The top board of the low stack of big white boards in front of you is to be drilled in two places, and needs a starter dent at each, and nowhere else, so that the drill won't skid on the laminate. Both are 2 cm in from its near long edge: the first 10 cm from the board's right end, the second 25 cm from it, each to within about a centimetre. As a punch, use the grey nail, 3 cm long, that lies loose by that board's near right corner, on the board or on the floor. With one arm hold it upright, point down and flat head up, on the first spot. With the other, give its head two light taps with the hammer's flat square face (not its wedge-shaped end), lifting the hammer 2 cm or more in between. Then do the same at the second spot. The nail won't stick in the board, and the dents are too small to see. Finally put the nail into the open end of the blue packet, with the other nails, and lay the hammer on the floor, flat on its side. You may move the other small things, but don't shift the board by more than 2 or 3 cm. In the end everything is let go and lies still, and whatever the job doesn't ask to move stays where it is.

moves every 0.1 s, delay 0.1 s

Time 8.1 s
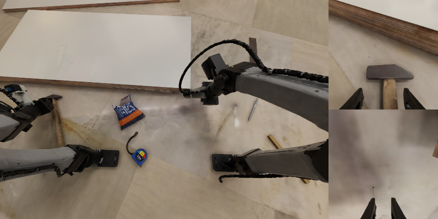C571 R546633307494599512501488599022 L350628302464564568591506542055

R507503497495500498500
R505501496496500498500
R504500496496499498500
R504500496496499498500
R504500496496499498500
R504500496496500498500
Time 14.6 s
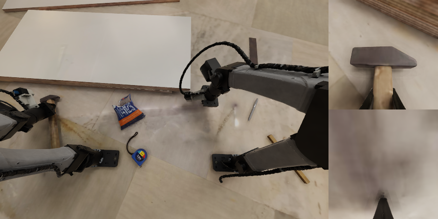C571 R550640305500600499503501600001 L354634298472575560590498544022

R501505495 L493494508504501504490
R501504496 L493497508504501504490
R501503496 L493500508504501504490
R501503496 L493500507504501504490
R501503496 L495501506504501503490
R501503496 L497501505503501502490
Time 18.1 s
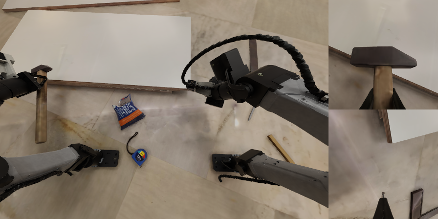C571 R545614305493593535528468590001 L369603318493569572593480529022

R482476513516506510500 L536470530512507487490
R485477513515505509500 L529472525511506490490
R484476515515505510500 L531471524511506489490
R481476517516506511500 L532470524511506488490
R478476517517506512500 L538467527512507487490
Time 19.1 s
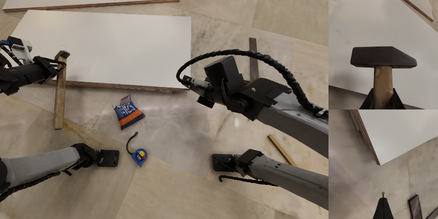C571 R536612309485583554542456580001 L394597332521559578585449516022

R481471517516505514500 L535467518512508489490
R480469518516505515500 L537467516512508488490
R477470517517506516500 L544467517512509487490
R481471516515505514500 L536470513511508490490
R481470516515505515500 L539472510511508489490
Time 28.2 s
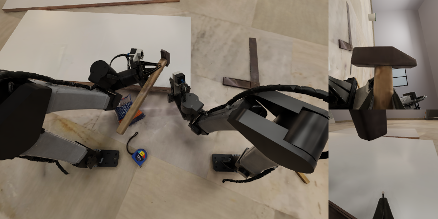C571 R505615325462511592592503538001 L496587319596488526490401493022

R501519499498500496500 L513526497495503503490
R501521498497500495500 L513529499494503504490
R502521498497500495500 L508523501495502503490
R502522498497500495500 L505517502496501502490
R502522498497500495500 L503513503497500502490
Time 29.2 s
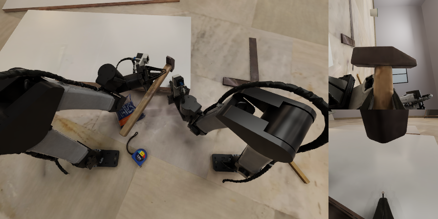C571 R505621325462514591592502538001 L500592317597491523491400496022

R501506498499500497500 L502512503497501501490
R501506498499500497500 L502512503497501502490
R501506498499500497500 L502512502497501502490
R501506498499500497500 L502511502497501502490
R501506498499500497500 L502511502497501501490
R501506499499500497500 L502511502497501501490
R501506499 L502511502496501501490
R501506499 L502511502496501501490
R502506499 L502511502497501501490
R501506499 L502511502497501501490
R501506499 L502511502496501501490
R501506499 L502511502496501501490
R501506499 L502511502496501501490
R501506499 L502511502496501501490
R501506499 L503512502497501502490
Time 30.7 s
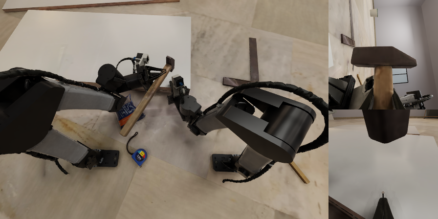C571 R505621324462514592593501538001 L500592317597491523492400495022

R501506499 L503510502497501501490
R501505499 L503506501
R501505499 L502503501
R501505499 L502502501
R501505499 L502502501
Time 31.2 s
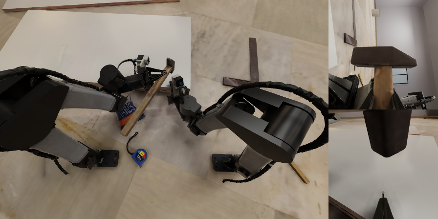C571 R505621324462514592593500538001 L500594317597492523493400497022

R501506499 L502502501
R501505499 L502502501
R501505499 L502502501
R501505499 L502501501
R501505499
R501505499
R501505499
R501505499
R501505499
R501505499
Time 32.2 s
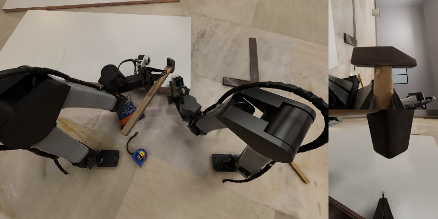C571 R505621324462514592593500538001 L500595318597492523493400498022

R501505499
R501505499
R501505499
R501504499
R501504499
R501504499
R501504499
R501504499 L500504500499500501490
R501504499 L500509501497500503490
R501504499 L500522502489500506490
R501504500 L500536502482500510490
R501504500 L499547500476499513490
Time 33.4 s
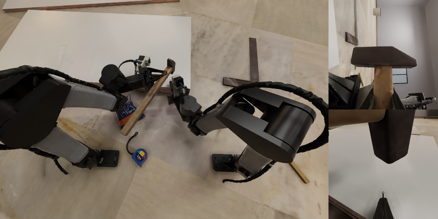C571 R505621324462514592593500538001 L501597318597495523494400502022

R501504500 L498554498472499515490
R501504500 L499529499486499508490
R501504500 L499501500500500501490
R501504500 L499481500511500495490
R501504500 L499467500518500491490
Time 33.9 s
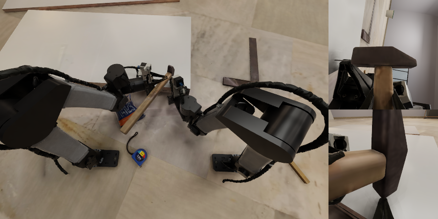C571 R505621324462514592593500538001 L501605318597506523502401517022

R500504500 L498460498522500489490
R500504500 L497458496523500489490
R500504500 L498480498511500495490
R500504500 L499502500500500501490
R500504500 L500524502488499507490
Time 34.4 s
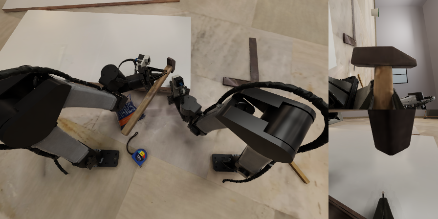C571 R505621324462514592593500538001 L501594318597491522492400497022

R501504500 L500539502480499511490
R500504500 L499549501475499514490
R500503500 L498554498472499515490
R500504500 L498528499486499508490
R501503500 L499500500501499500490
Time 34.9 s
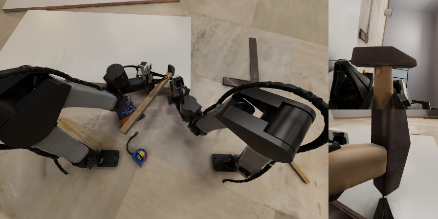C571 R505621324462514592593500538001 L501605318597506522502402517022

R500503500 L498481500511499495490
R500503500 L498467499518499491490
R500494500501500501500 L494458499520499490490
R500485501503500504500 L489454500520497491490
R498472501506500507500 L482448500520496491490
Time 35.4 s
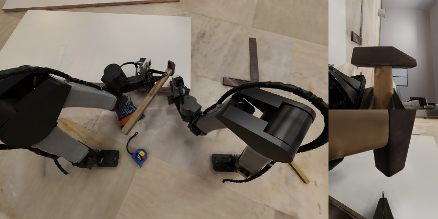C571 R505621324462514592593500538001 L501598319597497524496400504022

R497460502509500510500 L477439500521495491490
R482459503508499510500 L464448501520494494490
R468457504508499510500 L454464501516493498490
R462457505508499511500 L458484499511495501490
R458457507507500511500 L458501497506495504490
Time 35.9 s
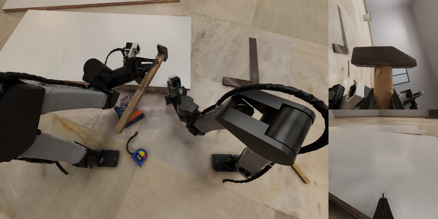C571 R498619323460514591592500540001 L489581320595483527488402481022

R459463509506501510500 L459507496503496506490
R459467510505502510500 L459507495503496506490
R457470509504502510500 L456504496504495506490
R457470509504503510500 L456506496503495506490
R458468509504503510500 L459509495502496506490
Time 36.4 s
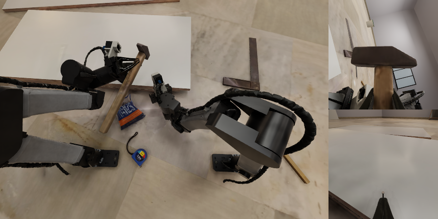C571 R484617325459514590591499541001 L475582321594487531494403477022

R458467509504503510500 L459510495501495506490
R458467508504504510500 L459509495501495506490
R470480508503504508500 L474512494499497505490
R483492506502503507500 L489516495496500503490
R496498506501503506500 L503524495491502501490
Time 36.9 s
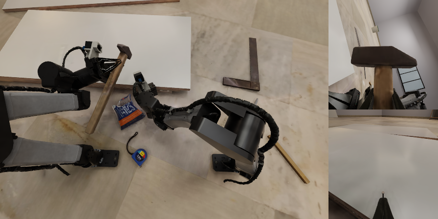C571 R468618326461516591592497540001 L460584322593491536501404473022

R498495507502503507500 L508531496488503501490
R497493506502502507500 L509536498486503500490
R498497506501502506500 L508536498486502500490
R498499505501501505500 L505531498487501500490
R498503504500501503500 L504525497489500501490
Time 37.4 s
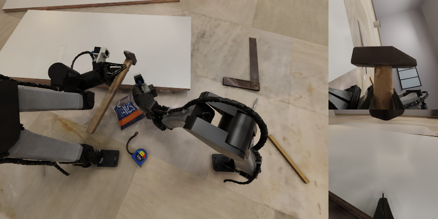C571 R468621326462516591592498538001 L463592321595494531500402482022

R498506504 L503521497490500501490
R499509504499500501500 L503521498490500501490
R499510503 L502522498490499500490
R499505503 L501516498492499500490
R498501503499500501500 L500509497495499500490
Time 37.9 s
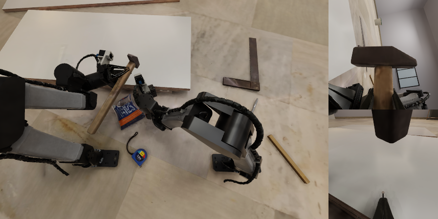C571 R468621326463514592593499538001 L464595321595496530500401485022

R499502503 L499505496496498500490
R499502503 L499505497496498500490
R498502503 L499506497495498500490
R499502503 L499506497495498500490
R499502503 L499506497495498500490
R499502503 L499506497495498500490
R498502503 L499506497495498500490
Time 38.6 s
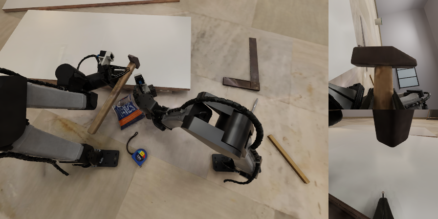C571 R468621326463514592593499538001 L464595321595496530500401485022

R499502503 L499505497496498500490
R498502502 L499503499497499500490
R498501502
R499502502
R499502502
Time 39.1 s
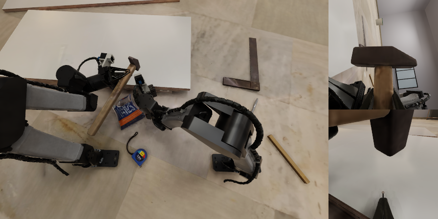C571 R468621327463514592593499538001 L464596320595497531500401488022

R499501502
R499501503
R499501503
R499502502
R498502502
R499502502
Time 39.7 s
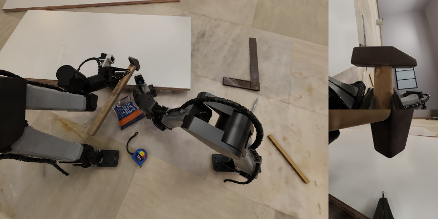C571 R468621327463514592593499538001 L464596320595497531500401489022

R499502503
R499502502
R499502502
R498501502
R499502503
R499502502 L501509499492500501490
R499502502 L501518499484500501490
R499502502 L501527498477500501490
R499502503 L501534497472500501490
R499502502 L501538494469500501490
R498501502 L501538490468501500490
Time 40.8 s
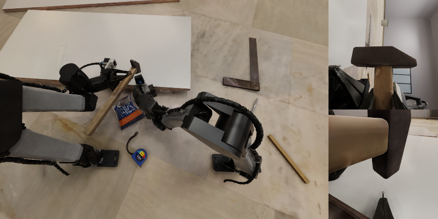C571 R468621327463514592593499538001 L464602321594504533501400509022

R498501501 L502518492485502500490
R498502502 L502500495501503499490
R498501502 L503491495511503499490
R499501502 L503481496519503499490
R499501501 L503474496525504499490
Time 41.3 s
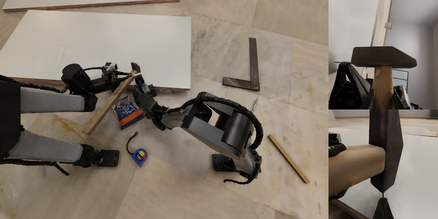C571 R468621327463514592593499537001 L464604321594506535501401515022

R498502501 L503470495528504500490
R498501501 L503478495521504500490
R499501501 L503488494513504500490
R499501502 L503505495499504500490
R499502502 L502518496487503500490
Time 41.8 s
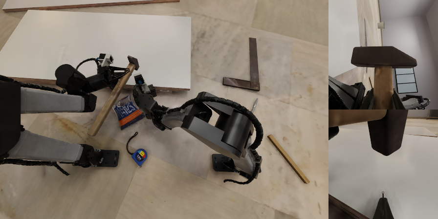C571 R468621327463514592593499537001 L464596321594498535501400491022

R499501501 L502529496478503500490
R498501501 L502536495471503500490
R499502501 L502539492469503500490
R499501502 L502540490467503500490
R499501501 L502520493484503500490
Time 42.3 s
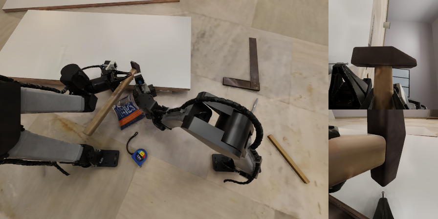C571 R468621327463514592593499537001 L464604321594506534501401515022

R498501501 L502502496499503499490
R499501501 L502501497502503499490
R499501502 L502495497507503499490
R499502502 L502491497510503499490
R499501501 L502489497512503499490
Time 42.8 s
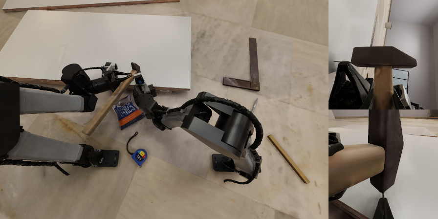C571 R468621327463514592593499537001 L464604321594507534501401515022

R498501501 L502490497511503499490
R498501501 L502493496508503499490
R499501501 L502495496507503499490
R499501501 L502495496507503499490
R499501501 L502495495507503500490
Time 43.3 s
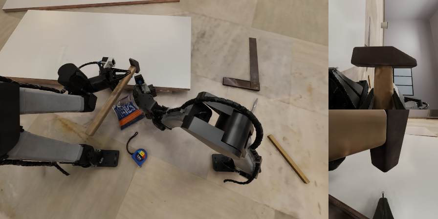C571 R468621327463514592593499537001 L464598321594501535501400500022

R499502501 L502496495507503500490
R499502502 L502499495504503500490
R499501501 L502500495503503500490
R498501501 L502502495502503500490
R498501501 L502502495501503500490
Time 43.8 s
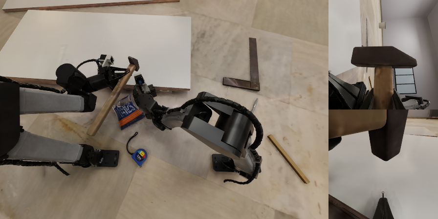C571 R468621327463514592593499537001 L464597321594500535501400495022

R498502501 L502503495501503500490
R498501501 L502503496501503500490
R498501500 L502503495501503500490
R498501501 L502504495500503500490
R499501501 L502504495500503500490
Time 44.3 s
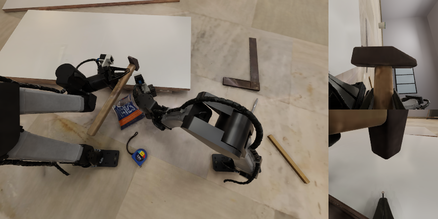C571 R468621327463514592593499537001 L464596321594499535501400494022

R499501501 L502504496500503500490
R498501500 L502504495500503500490
R498501500 L502504496500503500490
R499502501 L502504495500503500490
R499496501 L494496497503501500490
R498491501500498500500 L486489499506498500490
R497479500501496499500 L473476502511493501490
R497467501502495499500 L461464505516488502490
R496459501503493497500 L458469509516484506490
R496453501504492496500 L460483512512482509490
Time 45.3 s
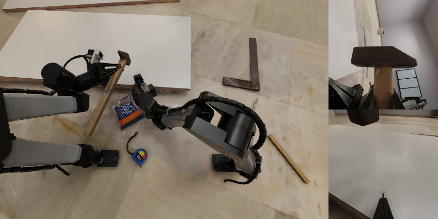C571 R468621326462517591592496539001 L455589323590496543504401484022

R495453501505491495500 L463499516507481512490
R494453502506491495500 L462509521503480514490
R494453503506490495500 L459512523501479516490
R493453504507489494500 L457509522502480518490
R492454505506488494500 L455506520502481520490
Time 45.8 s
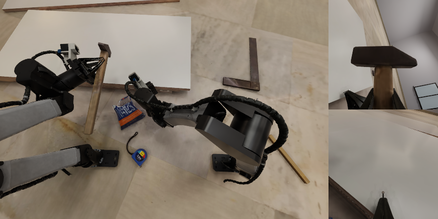C571 R468621325457529586585481549001 L440586327577503564523406477022

R491454505506488494500 L455505518502483522490
R490454505506488494500 L455505514501485523490
R489455505506487493500 L455505510500487524490
R489455505506486493500 L454504507499489525490
R489455505505486494500 L454503505499490526490
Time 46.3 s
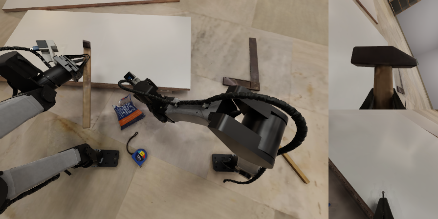C571 R467621325453541578572467561001 L422589333554522581552416487022

R490455504506490499500 L470500503500495519490
R490455504506489499500 L470499500500496518490
R489455504506489499500 L468498498499497519490
R490455505506490500500 L471493499501498516490
R490455505505489500500 L466492499501497518490
